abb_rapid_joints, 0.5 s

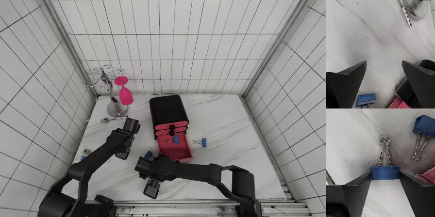R joints 71 118 83 -43 6 2, 157 95 25, 17 15 -97, 92 -38 10, 47. L joints -18 84 49 -28 -16 -85, 333 242 86, 51 13 -85, 82 -37 43, 67. Camera -41 58 802, 64 0 -77, 0 -100 0
T_ROB_R: MoveAbsJ [71.2,118.2,82.6,-42.7,6.3,2.0], vmax, fine, tool0;
T_ROB_R: g_MoveTo 47.2;
T_ROB_L: MoveAbsJ [-18.2,84.3,49.0,-27.6,-16.4,-84.8], vmax, fine, tool0;
T_ROB_L: g_MoveTo 67.3;

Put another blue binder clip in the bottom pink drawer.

T_ROB_R: MoveAbsJ [71.2,115.8,86.2,-48.6,6.3,1.9], vmax, fine, tool0;
T_ROB_R: g_MoveTo 36.1;
T_ROB_L: g_MoveTo 67.5;
